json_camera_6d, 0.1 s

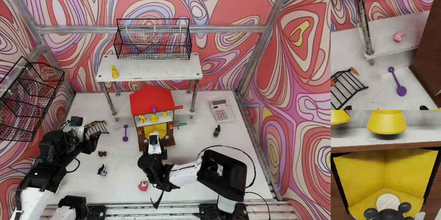R -47 145 822, -5 -65 76, 100 -6 2, 27. L -307 94 723, 23 -42 88, 97 19 -16, 55. Camera 873, -1 -63 -78
{"right": {"position": [-0.047, 0.145, 0.822], "rotation": [-0.031, -0.760, -0.649, 0.998, -0.058, 0.020], "gripper": 0.027}, "left": {"position": [-0.307, 0.094, 0.723], "rotation": [0.099, -0.886, -0.453, 0.969, 0.190, -0.160], "gripper": 0.055}}

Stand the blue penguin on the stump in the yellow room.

{"right": {"position": [-0.047, 0.140, 0.817], "rotation": [-0.002, -0.739, -0.674, 0.999, -0.024, 0.023], "gripper": 0.019}, "left": {"position": [-0.307, 0.094, 0.723], "rotation": [0.099, -0.886, -0.453, 0.969, 0.190, -0.160], "gripper": 0.056}}
